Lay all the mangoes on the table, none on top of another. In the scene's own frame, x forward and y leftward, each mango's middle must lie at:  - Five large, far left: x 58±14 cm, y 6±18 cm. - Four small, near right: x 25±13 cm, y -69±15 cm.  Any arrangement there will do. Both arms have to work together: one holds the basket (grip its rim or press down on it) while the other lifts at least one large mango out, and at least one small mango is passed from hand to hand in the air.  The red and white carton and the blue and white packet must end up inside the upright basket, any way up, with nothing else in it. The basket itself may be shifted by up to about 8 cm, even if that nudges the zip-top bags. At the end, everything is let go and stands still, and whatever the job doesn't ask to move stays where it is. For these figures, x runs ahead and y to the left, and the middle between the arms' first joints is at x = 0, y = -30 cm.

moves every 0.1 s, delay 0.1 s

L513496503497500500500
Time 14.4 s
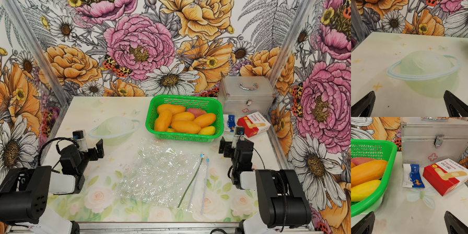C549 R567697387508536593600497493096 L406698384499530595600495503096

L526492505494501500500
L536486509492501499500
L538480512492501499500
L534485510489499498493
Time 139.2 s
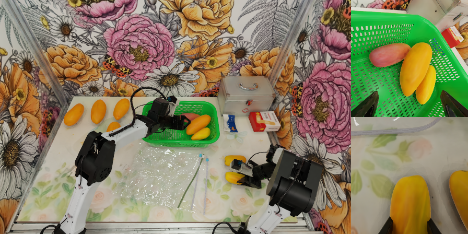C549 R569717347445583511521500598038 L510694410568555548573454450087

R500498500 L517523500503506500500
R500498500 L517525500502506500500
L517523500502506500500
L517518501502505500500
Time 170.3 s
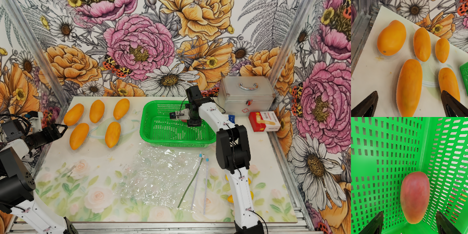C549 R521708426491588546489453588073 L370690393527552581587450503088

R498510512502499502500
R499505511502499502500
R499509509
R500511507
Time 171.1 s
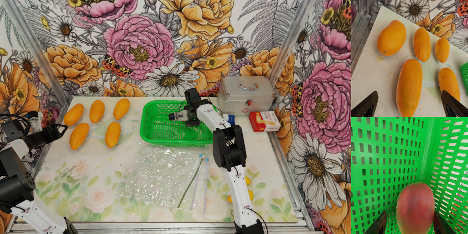C549 R520712430491587548489452587058 L370690393527552581587450503088

R501510507
R502508504
R503507500
R503505499
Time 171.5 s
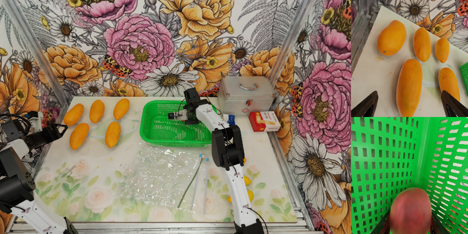C549 R519713432490587549489451586053 L370690393527552581587450503088

R503505499
R503505499
R503505499
R502504499
R501503499
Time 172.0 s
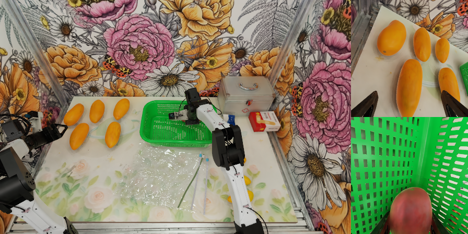C549 R520713432490587548489451587053 L370690393527552581587450503088

R500502499
R500502498
R500501498
hold
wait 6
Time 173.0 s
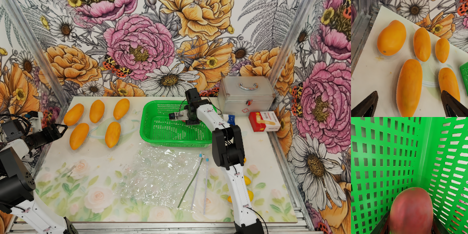C549 R520714432490587548489451587053 L370690393527552581587450503089

R500501499500500500460
R500500499500500500460
R500499500500500500460
R500498500500500500460
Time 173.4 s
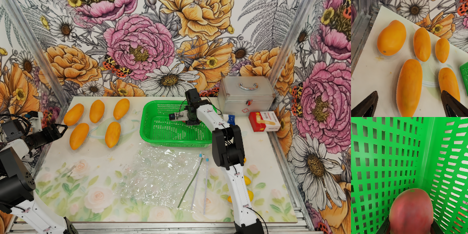C549 R520715432490588547489452587043 L370690393527552581587450503088

R500492498500501501460
R501486497
R503474491500507502490
R505461486499512503490
R507449480500520505490
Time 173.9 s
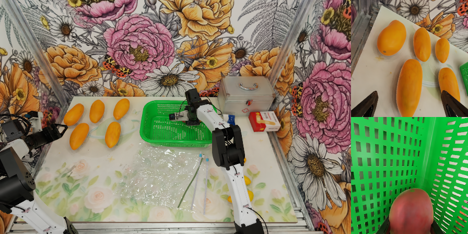C549 R520714431490588546491453588043 L370690393527552581587450503088

R508440479502525505490
R509437479504528506490
R508439480505529506490
R508446479505530507490
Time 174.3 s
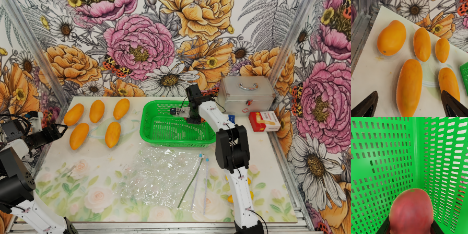C549 R523702424496589545511455589043 L369690393527552581587450503089

R511451479505531507490
R513454479505531507490
R514454479506532507490
R517454479506532507490
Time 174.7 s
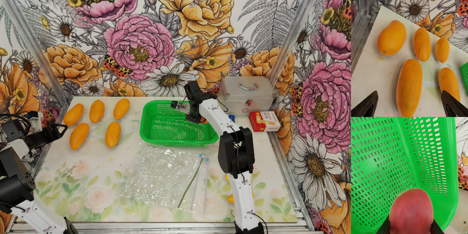C549 R525691417504589546540456581043 L369690393527552581587450503089

R519456479506531507490
R522459479505531506490
R525462478505531506490
R528465478504531506490
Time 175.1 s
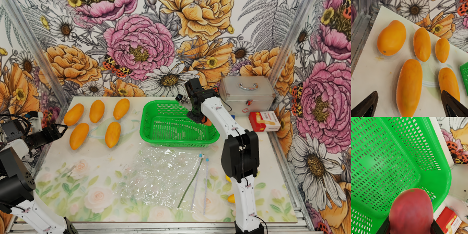C549 R529684411511589545560458568043 L369690393527552581587450503089

R531465478505532506490
R534467478504532506490
R539469479504532505490
R543472480504532505490
